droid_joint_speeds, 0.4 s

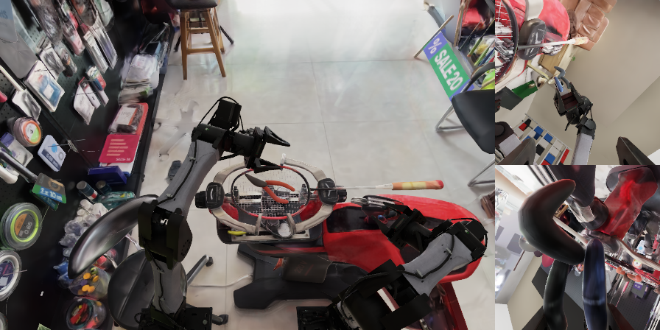R joints -62 78 62 -71 -62 61, 243 -353 1152, 79 41 -46, -61 65 -46, 46. L joints -21 114 114 -50 65 -71, 381 -78 1237, -9 -94 -34, 48 -34 81, 69. Camera -90 4 1902, 55 1 -83, -1 -100 -2

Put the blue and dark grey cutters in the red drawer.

[-0.24, 0.19, 0.02, 0.03, 0.30, 0.07, 0.99, 0.21, -0.34, -0.22, -0.10, -0.27, 0.24, 0.25]
